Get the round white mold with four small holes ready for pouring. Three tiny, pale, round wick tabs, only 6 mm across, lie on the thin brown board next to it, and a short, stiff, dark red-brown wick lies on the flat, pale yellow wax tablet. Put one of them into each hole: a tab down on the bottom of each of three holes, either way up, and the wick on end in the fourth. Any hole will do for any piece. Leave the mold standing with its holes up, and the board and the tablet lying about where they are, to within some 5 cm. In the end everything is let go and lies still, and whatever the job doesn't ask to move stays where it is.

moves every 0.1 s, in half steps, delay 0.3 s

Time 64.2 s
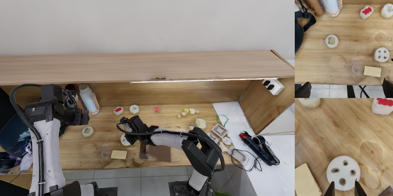C546 R467691358445572542561500579024 L419639349498587550600500505092

hold
hold
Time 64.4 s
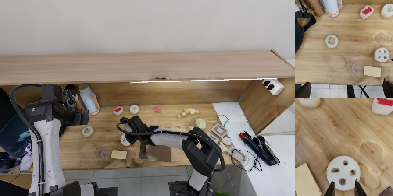C546 R467691358445572542561500579024 L419639349498587550600500505092

done
